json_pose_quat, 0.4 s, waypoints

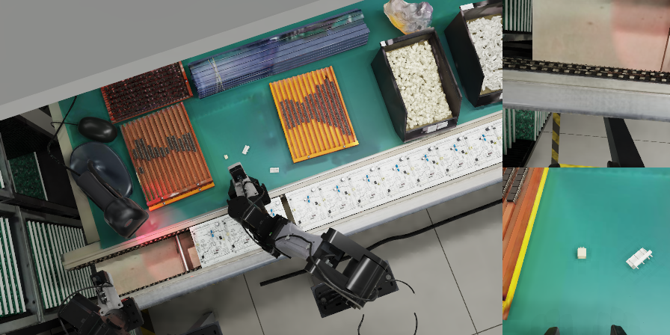R 357 -41 41, 80 7 -60, 10 -99 2, 34. L 142 320 104, 17 2 -99, 9 -100 0, 30. Camera 149 -5 1337, 18 -6 -98, -33 -94 0
{"right": {"position": [0.357, -0.041, 0.041], "rotation": [0.014, -0.893, -0.048, -0.447], "gripper": 0.034}, "left": {"position": [0.142, 0.320, 0.104], "rotation": [0.005, -0.995, -0.047, -0.083], "gripper": 0.030}}

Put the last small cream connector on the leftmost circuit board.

{"right": {"position": [0.395, -0.034, 0.049], "rotation": [0.024, -0.860, -0.049, -0.508], "gripper": 0.033}, "left": {"position": [0.142, 0.320, 0.105], "rotation": [0.005, -0.995, -0.048, -0.083]}}
